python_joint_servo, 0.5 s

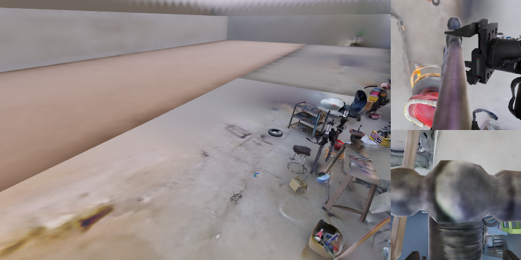R joints 104 143 70 -6 54 -105, 36 109 585, 76 32 -57, -39 92 0, 69. L joints -76 76 54 -69 3 -4, 40 108 789, -5 -1 -100, -95 -30 5, 22. Camera 933 -3725 2513, -70 52 -49, 59 80 0
right.servo_j([1.822, 2.497, 1.228, -0.096, 0.950, -1.829])
right.gripper.move(0.069)
left.servo_j([-1.332, 1.325, 0.949, -1.196, 0.052, -0.067])
left.gripper.move(0.022)

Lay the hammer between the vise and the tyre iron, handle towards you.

right.servo_j([1.827, 2.482, 1.207, -0.097, 0.950, -1.821])
right.gripper.move(0.000)
left.servo_j([-1.331, 1.325, 0.947, -1.195, 0.051, -0.068])
left.gripper.move(0.000)
